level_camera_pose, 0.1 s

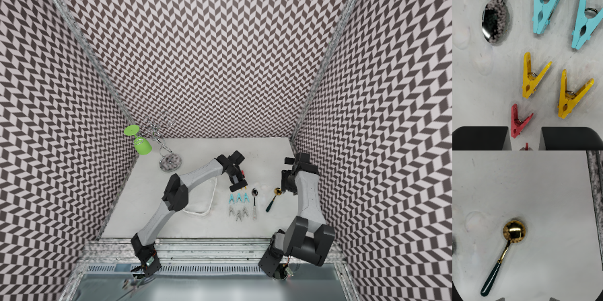R 298 743 341, 8 96 28, 98 -3 -18, 49. L 55 824 516, 39 91 15, -87 42 -25, 3. Camera 881, -1 77 64, 100 2 0
R574686335508596528598497482049 L514706379539591515413542475003

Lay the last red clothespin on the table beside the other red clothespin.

R574686335508596528598497482048 L512716378532594508409533474000
